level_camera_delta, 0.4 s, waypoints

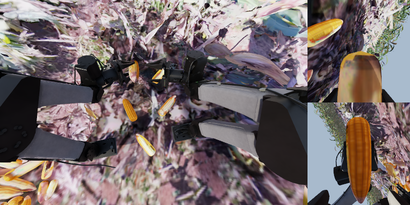R 10 397 242, -96 21 21, 8 87 -48, 75. L -73 430 288, 83 20 52, -9 -88 47, 48. Camera 715, 7 96 26, 100 -7 0

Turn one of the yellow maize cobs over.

R433515514504501500501 L500500500500500500485
